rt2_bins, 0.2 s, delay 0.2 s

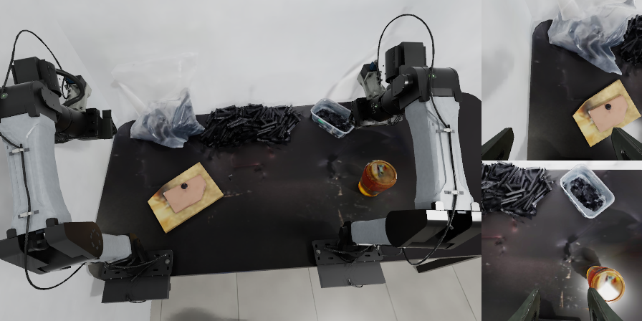R 272 -325 305, 44 3 -90, 7 -100 0, 47. L 272 359 311, 45 -1 -90, 3 -100 3, 92. Camera -166 12 858, 51 -3 -86, -6 -100 -1

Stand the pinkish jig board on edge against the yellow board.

0 127 150 119 128 130 137 145 128 128 128 128 128 128 0
